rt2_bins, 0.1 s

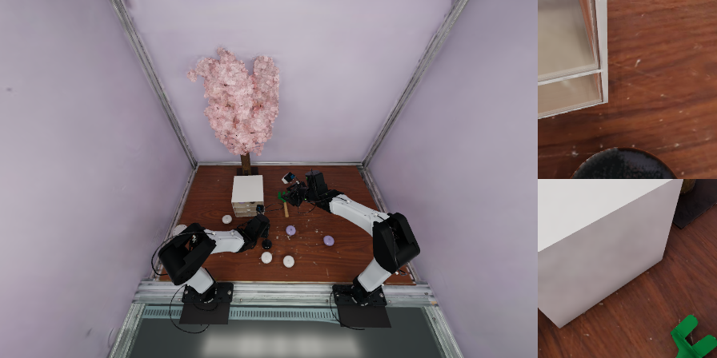R 386 -21 175, 45 69 -57, 83 -55 0, 47. L 294 96 38, 69 -21 -69, -22 -97 7, 49. Camera -116 50 876, 64 2 -77, 1 -100 -1

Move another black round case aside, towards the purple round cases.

0 128 128 128 128 128 128 120 129 122 125 131 130 124 143
